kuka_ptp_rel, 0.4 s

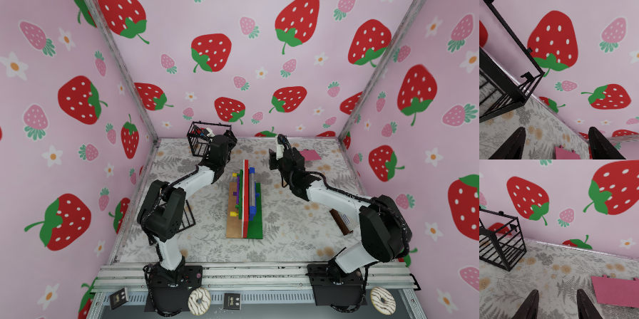R joints 32 90 56 19 20 3, 440 -95 246, 95 20 -24, 21 -98 3, 36. L joints -26 104 71 19 -18 -59, 519 114 247, 96 -13 -23, 12 -59 80, 59. Camera -117 65 878, 62 -1 -78, -1 -100 0

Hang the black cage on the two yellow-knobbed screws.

R: GRIP(35.3)
L: PTP_REL {A1 0.49, A2 3.38, A3 -2.43, A4 8.43, A5 -9.54, A6 -10.87}
L: GRIP(59.6)
